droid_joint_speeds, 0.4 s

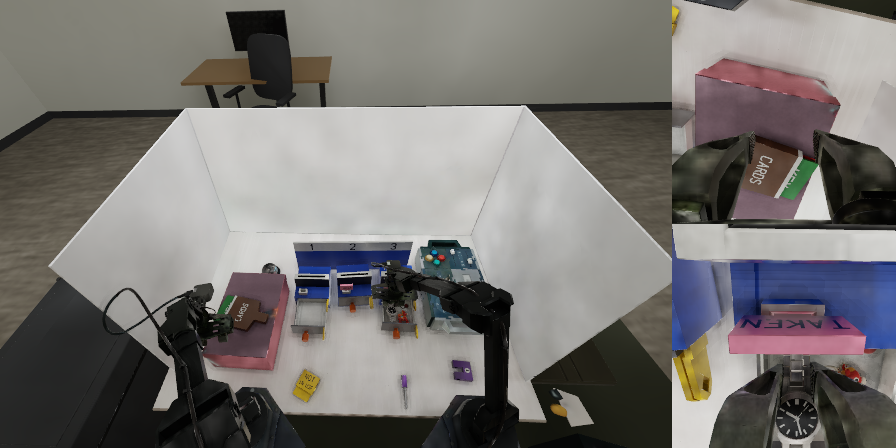R joints 24 26 17 -6 42 31, 385 -121 62, 10 -2 -99, -3 -100 1, 18. L joints 36 -27 47 -4 65 26, 180 406 227, 9 1 -100, -18 98 -1, 50. Camera -123 36 1010, 69 4 -72, 3 -100 -3

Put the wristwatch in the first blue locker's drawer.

[0.00, -0.05, 0.01, 0.07, 0.17, -0.04, 0.94, 0.00, 0.00, 0.00, 0.00, 0.00, 0.00, 0.25]
